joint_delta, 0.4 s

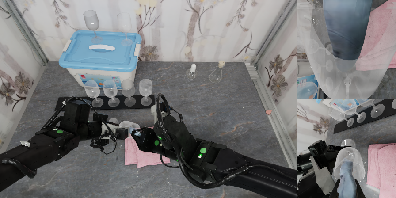R joints 55 81 47 3 0 59, 242 42 166, 49 70 -52, 16 -66 -73, 21. L joints -21 78 37 -5 24 76, 302 121 103, 46 -60 -65, -79 5 -60, 7. Camera -6 -2 712, 58 2 -81, 2 -100 -1

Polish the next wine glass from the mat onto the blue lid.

R497496494496503507479 L500500501508499497493
